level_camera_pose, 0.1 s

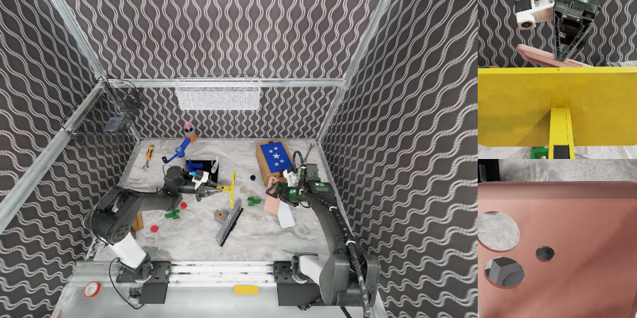R 156 718 368, -56 76 34, 79 61 -5, 75. L -75 693 384, 100 4 -5, -5 0 -100, 14. Camera 883, 0 79 62, 100 -1 0
R539680342444576534579561495075 L481673346600504495495500400014

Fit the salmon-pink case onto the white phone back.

R545684339461589524591541497064 L481673346600504495495500400000
